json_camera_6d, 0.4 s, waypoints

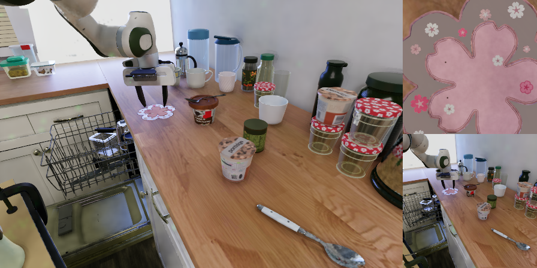R -196 -128 936, 4 82 57, -100 0 8, 80. Camera 384, -2 -86 -51
{"arm": {"position": [-0.196, -0.128, 0.936], "rotation": [-0.067, 0.570, -0.819, -0.997, -0.003, 0.079], "gripper": 0.080}}

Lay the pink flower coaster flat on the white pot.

{"arm": {"position": [-0.204, -0.093, 0.880], "rotation": [-0.083, 0.569, -0.818, -0.996, -0.021, 0.087], "gripper": 0.080}}
